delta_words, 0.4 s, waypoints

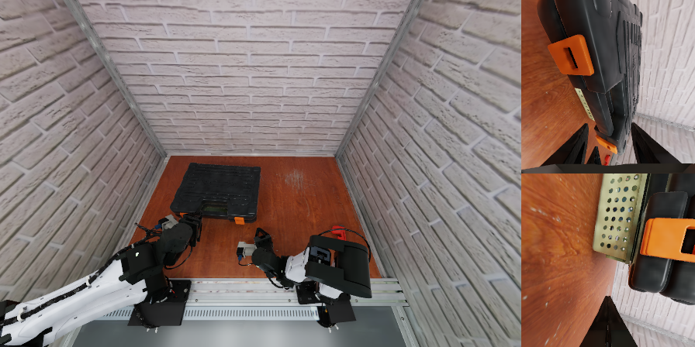R -1 730 265, -28 32 91, -15 -95 29, 0. L -234 621 270, 17 50 85, 20 -86 47, 55. Camera 800, 1 78 63, 100 -1 0

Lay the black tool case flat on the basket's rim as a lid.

done
